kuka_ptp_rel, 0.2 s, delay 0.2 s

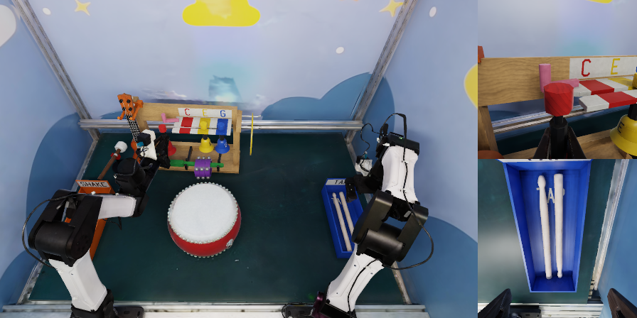R joints -26 109 100 -82 1 -27, 317 -466 155, -1 0 -100, 0 -100 0, 95. L joints -11 106 48 67 6 -1, 496 181 240, 94 -30 16, -31 -95 0, 16. Camera -130 -60 893, 64 -1 -77, 0 -100 1

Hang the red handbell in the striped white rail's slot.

R: GRIP(95.3)
L: PTP_REL {A1 -0.09, A2 0.25, A3 0.29, A4 -0.07, A5 -0.09, A6 0.01}
L: GRIP(0.0)
